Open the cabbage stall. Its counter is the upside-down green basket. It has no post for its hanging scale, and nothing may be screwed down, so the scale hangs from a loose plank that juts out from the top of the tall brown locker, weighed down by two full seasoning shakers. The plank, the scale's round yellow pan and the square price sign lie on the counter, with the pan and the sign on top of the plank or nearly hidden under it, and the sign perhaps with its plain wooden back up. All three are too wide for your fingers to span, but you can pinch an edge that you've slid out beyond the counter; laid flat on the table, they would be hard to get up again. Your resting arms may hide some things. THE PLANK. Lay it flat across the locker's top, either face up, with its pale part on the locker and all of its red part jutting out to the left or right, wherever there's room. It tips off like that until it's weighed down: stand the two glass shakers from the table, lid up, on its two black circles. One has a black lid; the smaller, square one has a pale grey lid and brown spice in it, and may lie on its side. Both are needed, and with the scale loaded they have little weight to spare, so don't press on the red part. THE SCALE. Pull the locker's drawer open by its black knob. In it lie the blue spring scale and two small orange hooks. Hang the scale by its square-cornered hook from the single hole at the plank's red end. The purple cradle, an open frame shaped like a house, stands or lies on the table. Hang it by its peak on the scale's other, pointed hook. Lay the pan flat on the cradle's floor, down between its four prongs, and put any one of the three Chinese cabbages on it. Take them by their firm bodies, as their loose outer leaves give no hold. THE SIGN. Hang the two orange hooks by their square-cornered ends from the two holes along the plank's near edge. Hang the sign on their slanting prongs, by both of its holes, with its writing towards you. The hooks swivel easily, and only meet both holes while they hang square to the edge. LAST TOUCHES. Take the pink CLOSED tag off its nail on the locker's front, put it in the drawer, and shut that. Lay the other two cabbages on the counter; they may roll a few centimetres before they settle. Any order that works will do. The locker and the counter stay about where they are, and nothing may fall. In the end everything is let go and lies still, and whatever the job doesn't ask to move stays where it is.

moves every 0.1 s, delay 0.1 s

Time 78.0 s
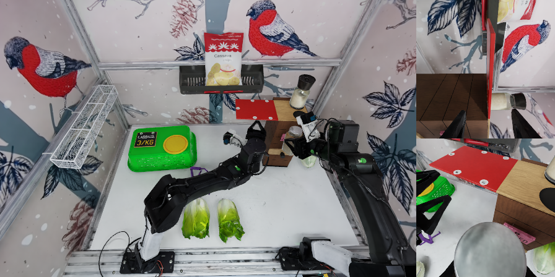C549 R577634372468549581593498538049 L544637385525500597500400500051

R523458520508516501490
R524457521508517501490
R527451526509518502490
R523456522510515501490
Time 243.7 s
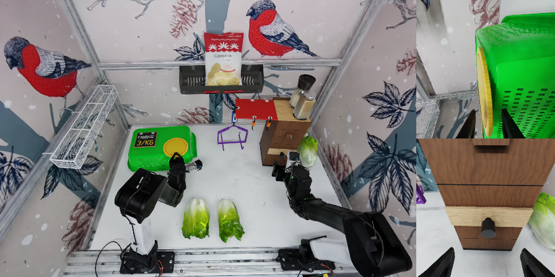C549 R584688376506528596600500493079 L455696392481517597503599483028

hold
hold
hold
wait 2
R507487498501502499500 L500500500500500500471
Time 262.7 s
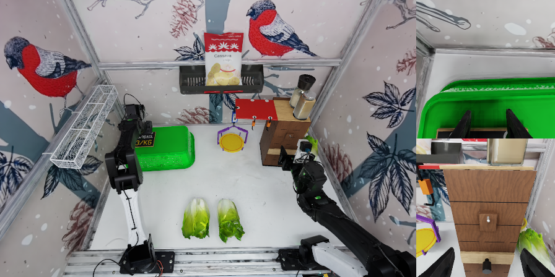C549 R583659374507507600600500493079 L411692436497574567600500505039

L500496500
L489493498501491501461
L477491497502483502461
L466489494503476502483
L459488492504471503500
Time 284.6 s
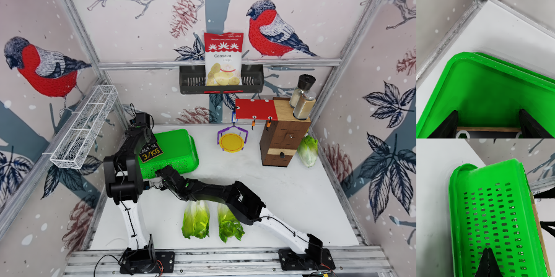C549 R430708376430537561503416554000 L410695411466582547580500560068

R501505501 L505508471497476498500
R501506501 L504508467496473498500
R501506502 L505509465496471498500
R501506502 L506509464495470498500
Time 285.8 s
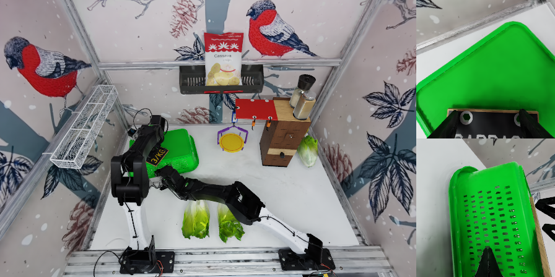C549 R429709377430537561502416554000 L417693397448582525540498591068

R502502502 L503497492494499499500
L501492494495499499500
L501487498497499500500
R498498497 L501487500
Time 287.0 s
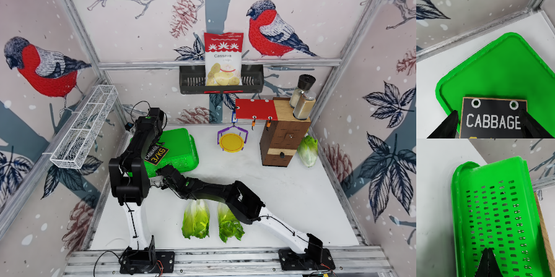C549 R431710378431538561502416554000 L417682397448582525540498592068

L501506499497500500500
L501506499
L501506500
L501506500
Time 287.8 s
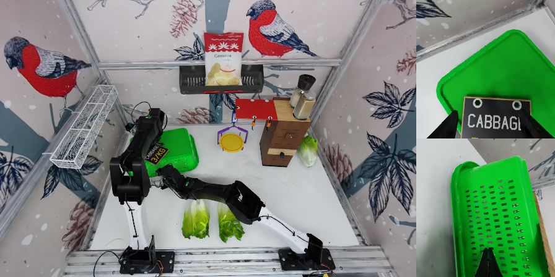C549 R431710378431538562502416554000 L417684396448583522540501592068

L501498501
hold
hold
hold
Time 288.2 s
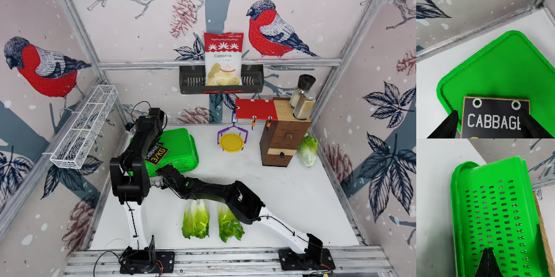C549 R431710378431538562502416554000 L417684397448583522540500592068

hold
L502500508500508500471
L504501516501517500471
R500500500 L506501520501524500484
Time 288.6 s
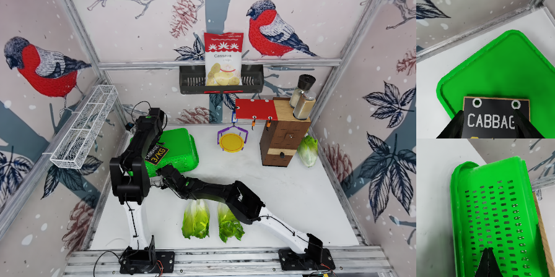C549 R431710378431538562502416554000 L417684398450583524544500590041

L508502522501529501500
L507497521502530501500
L506490522504531501500
L505485521505532500500
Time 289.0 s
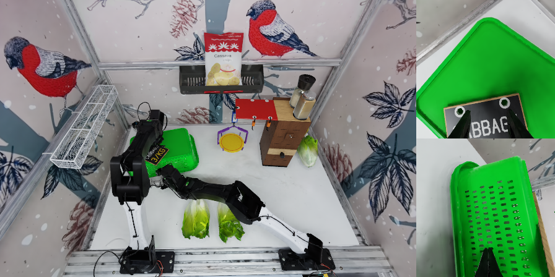C549 R431710378431538562502416554000 L420689404460585535569503572040

L506484521506532500500
L507486520505532501500
L508488520505533501500
L509488521505533501500
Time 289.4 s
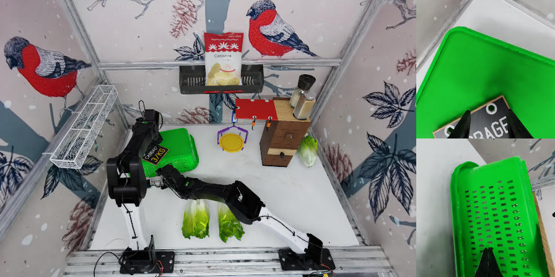C549 R431710378431538562502416554000 L422689408473585545587502549040

L507489521506533500500
R500500501 L505492519506527500500
L503496518507521501500
L502504514506513501500
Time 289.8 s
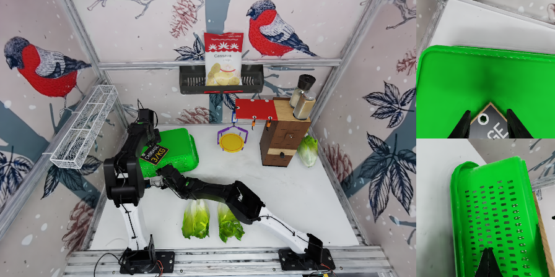C549 R431710378431538562502416554000 L422689412483584551596501529040

L501511510505507500500
L500517506503504500500
L499518505503502500500
L500515503503502500500
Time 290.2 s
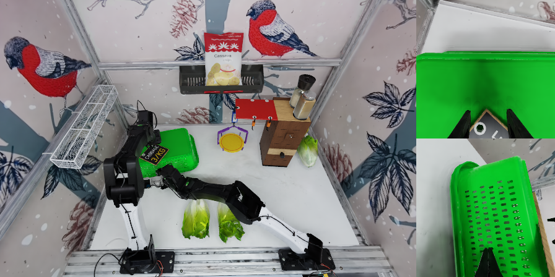C549 R431710378431538562502416554000 L423692413486584553597501525040

L503513500503502500500
R500499502 L503509496503502500500
L504504493503502500500
L505504485
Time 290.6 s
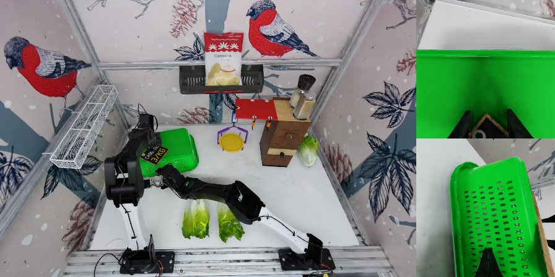C549 R430709378431537562503416554000 L423695413486582555597500525040

R500503500 L505505481
R501504500 L505505477
R501504500 L505506476497501500500
R501504500 L505506480496501500500
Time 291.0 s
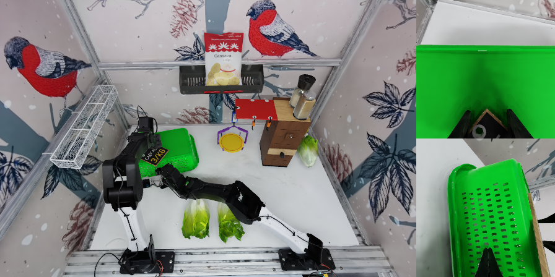C549 R430708378431537562503416554000 L423695409486581557597500524040

R500504500 L504505485496501500500
R500504500 L504503487496501500500
R500503500 L503500487495501500500
R501503500 L502495486495501500500
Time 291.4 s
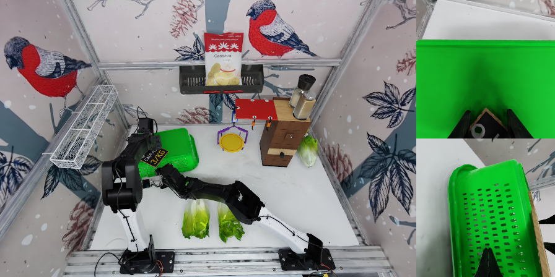C549 R430709378430537561503416554000 L424695408486581556597500524040

L501490487495501500500
L501485490496501500500
L501480493
L501477497501501500500
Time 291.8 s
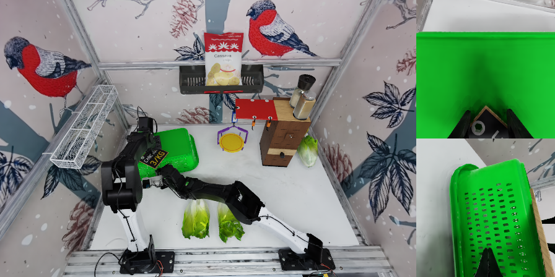C549 R430709378430537561502416554000 L424694405486585551597501524040

L500477500503501500500
L501478501504501500500
L501476503505501500500
L501473504506501500500
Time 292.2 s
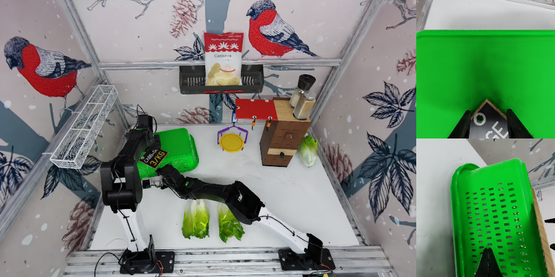C549 R430710378430538561502416554000 L424692405486586549597502524040

L501472505507501500500
L501475505507501500500
L502477504506501500500
L501478503506501500500
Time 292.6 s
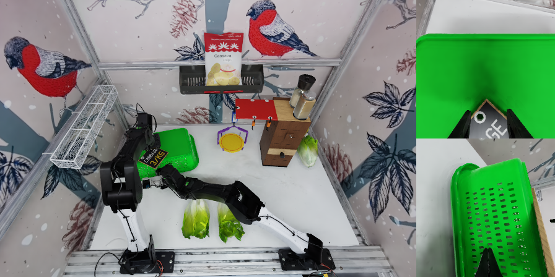C549 R430710378430538561502416554000 L424690405486586549597502524040

L501478504506501500500
L501480504506501500500
L502480504507501500500
L501481504506501500500
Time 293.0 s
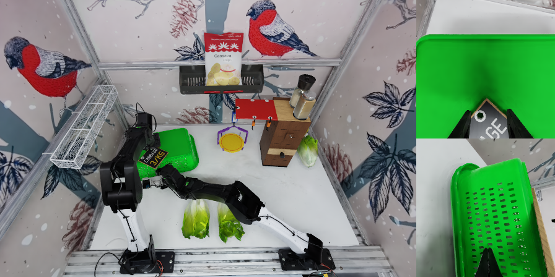C549 R430710378430538561502416554000 L424689405486586550597501524040

L501484504505501500500
L501492504503501500500
L501499503
L500502502
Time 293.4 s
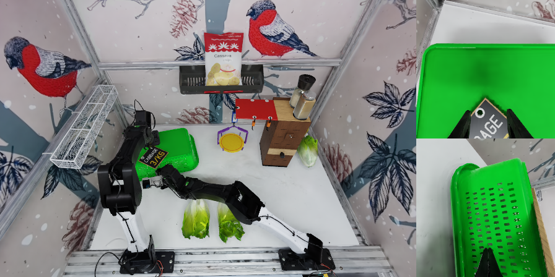C549 R430710378430538561502416554000 L424684406486583554597500524040

L500503501
L500503500
L500503500
L500503500
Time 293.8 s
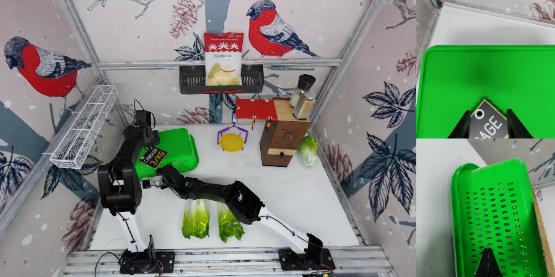C549 R430710378430538561502416554000 L424684406487583554597500523040

L500503500
L500503500
L500503500
L500503500
L500503500
L500503499
R505492490501500503528 L497500493506498495460
R510485481502500505528 L495498486513496490460
R516480476501500504519 L493498471516494485483
R513459475502499508500 L489489466520491483500
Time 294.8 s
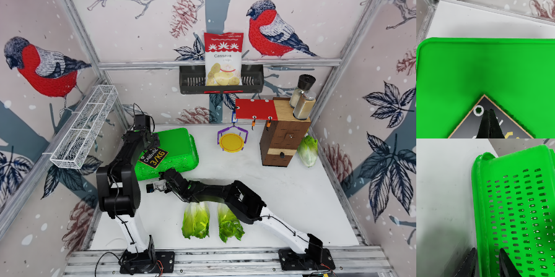C549 R436716374432541560499417556028 L424689400491582557597493525000

R507460479501499507500 L490481478520492486500
R513457484498497508500 L493482479519493486500
R520455489495496508500 L494489476518494485500
R527456491493495508500 L493497468515494485500
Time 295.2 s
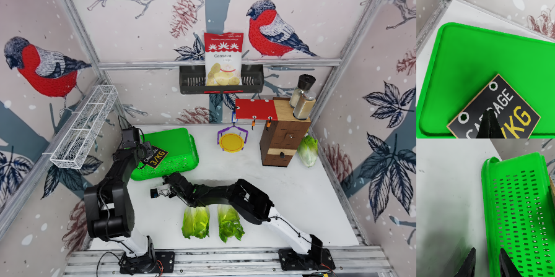C549 R443714367431545557496419558028 L420686390495572569592476531000

R528452495492495509500 L491496466515493485500
R531452498491495509500 L491492469517494486500
R534456496489495508500 L491492468517494486500
R521464495492495507500 L495492479513496489500
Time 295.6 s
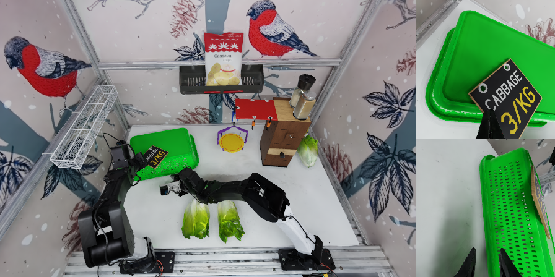C549 R456705367428547550497425566028 L415687376498563578584459536000

R521467493491495505500 L497495486512497491500
R526471491490495504500 L497500489512497493500
R536473488487495503500 L494507484512495493500
R526473491490497504500 L495504488510496494500
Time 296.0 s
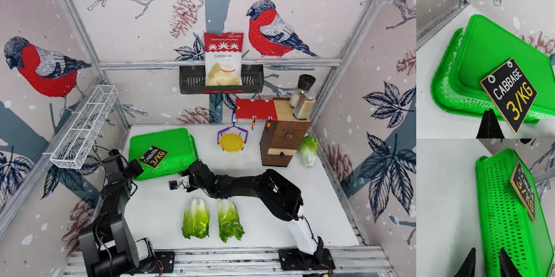C549 R465699366426550544496431572028 L413690370498557582579450536000

R526469494490498505500 L497503496511497496500
R528472492489497504500 L498504502511497497500
R537474488486497503500 L499512501511497496500
R527476490489497503500 L498511501508497496500
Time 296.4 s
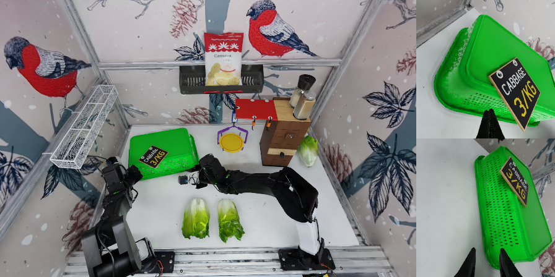C549 R474694366424552540497436577028 L413692370497551586577446534000

R528474491489498504500 L498514500507497496500
R530476489488498504500 L499515500507497496500
R537477486485498503500 L500523497506498496500
R528478489488498504500 L500518497504498496500
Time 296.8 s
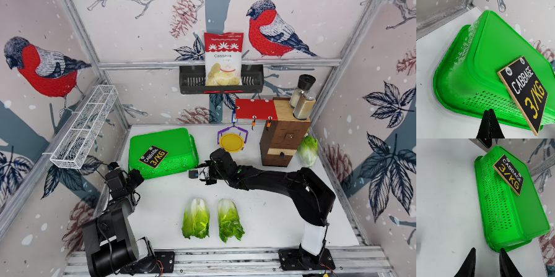C549 R484689365424554535499444583028 L413700369497549587574442535000

R529476490488499505500 L499512500504499497500
R531478487487498505500 L497507505504499498500
R537478485485499504500 L497513505501499498500
R528479487488499504500 L498512502
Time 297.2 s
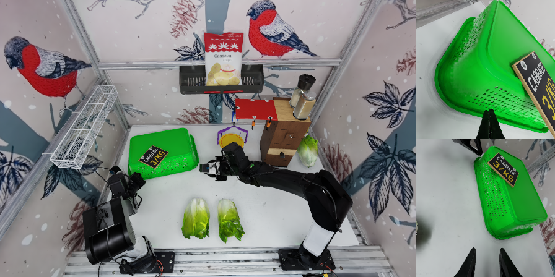C549 R495683365422554532502452587028 L412705370498549587572440535000

R528477487488499505500 L498508504
R530480485486499505500 L497505507501500499500
R536479484484500505500 L497507509
R528481487488500505500 L498503509
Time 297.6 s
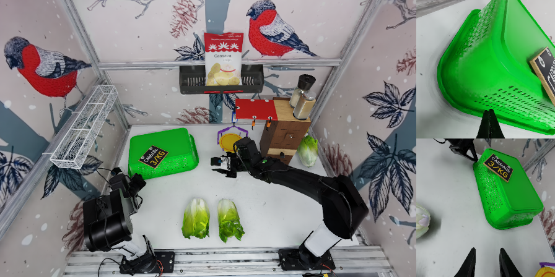C549 R505677366421554529506460591028 L412710371498551586571440537000

R528479485488500506500 L497499510501500499500
R530480483486500506500 L496496510
R536478483484501507500 L495498511
R528480486488501506500 L498502506
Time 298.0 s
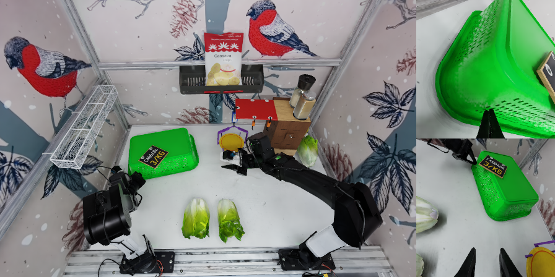C549 R517671366419552529514469594028 L410709375498550587571440536000

R526479484488501507500 L499504505
R527479483487501508500 L498502507
R534475483485503510500 L496500510
R526479485488502508500 L497500508
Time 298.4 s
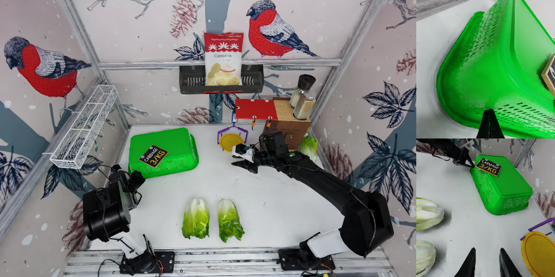C549 R526666365418550529520477595028 L409710376498550586571440537000

R524478483488502509500 L497500507
R525478483488502510500 L497501507
R534473485487504511500 L496501509
R525476486490503509500 L498502507
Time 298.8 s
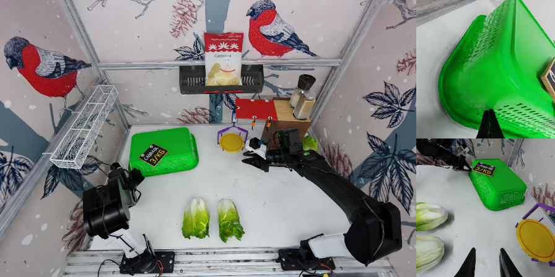C549 R536661365417546531528487595028 L408709379498550587571440536000

R522475486491502510500 L498502507
R524471487492503511500 L498503507
R533466490492506512500 L497503509
R524467490495504510500 L498503506
